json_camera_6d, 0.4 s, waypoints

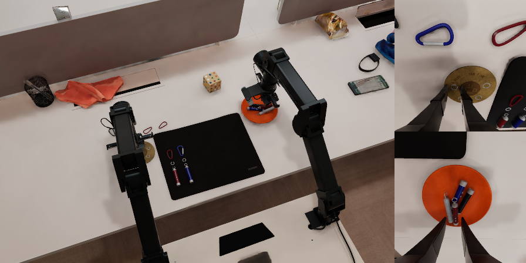R 270 -120 1461, 0 53 85, -31 -81 51, 24. L -244 77 1390, 0 54 84, 96 -25 15, 24. Camera 1246, 0 -52 -86
{"right": {"position": [0.270, -0.120, 1.461], "rotation": [-0.951, 0.262, -0.162, -0.308, -0.806, 0.505], "gripper": 0.024}, "left": {"position": [-0.244, 0.077, 1.390], "rotation": [-0.290, -0.808, 0.512, 0.957, -0.246, 0.154], "gripper": 0.024}}

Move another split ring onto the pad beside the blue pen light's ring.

{"right": {"position": [0.270, -0.120, 1.461], "rotation": [-0.951, 0.262, -0.162, -0.308, -0.807, 0.504], "gripper": 0.025}, "left": {"position": [-0.244, 0.079, 1.396], "rotation": [-0.291, -0.811, 0.508, 0.957, -0.245, 0.157], "gripper": 0.007}}
